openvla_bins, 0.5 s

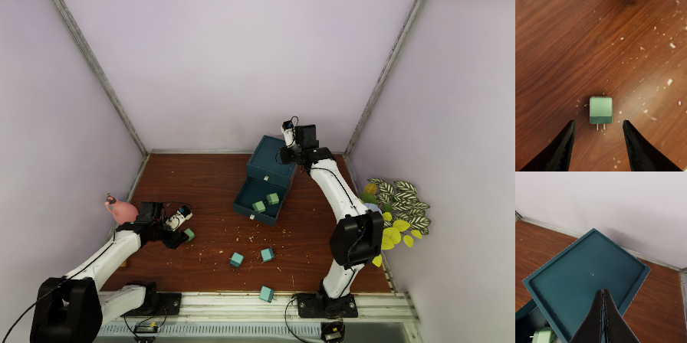R 114 -84 861, -25 -19 95, 94 -28 19, 0. L -307 246 866, 32 27 91, 74 53 -42, 64. Camera 898, 1 -63 -77

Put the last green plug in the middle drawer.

125 141 141 122 126 122 0 128 128 128 128 128 128 167
